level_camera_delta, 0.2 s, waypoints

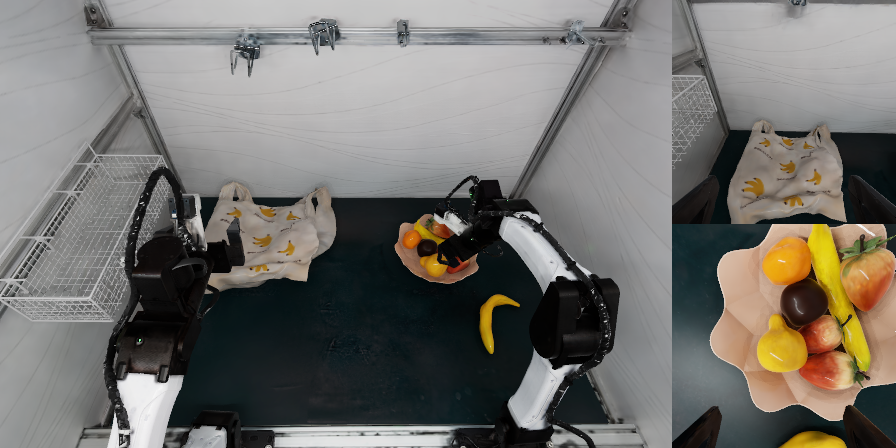R 312 750 549, -20 94 29, 82 0 57, 86. L -227 495 419, -2 17 98, 100 0 2, 93. Camera 902, 0 76 65, 100 -1 0

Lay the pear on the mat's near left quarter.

R492530521508508497501 L500499499499500500500
